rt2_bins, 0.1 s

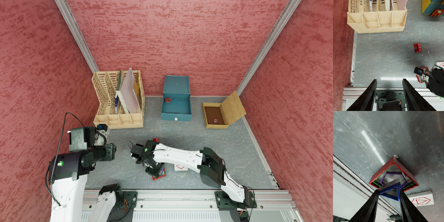R 127 102 51, -11 -8 -99, 89 -45 -6, 40. L 177 321 234, 51 0 -86, 1 -100 1, 56. Camera -47 59 799, 63 -1 -78, 0 -100 1

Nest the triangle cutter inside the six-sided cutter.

0 129 128 127 128 128 128 255 128 128 128 128 128 128 101
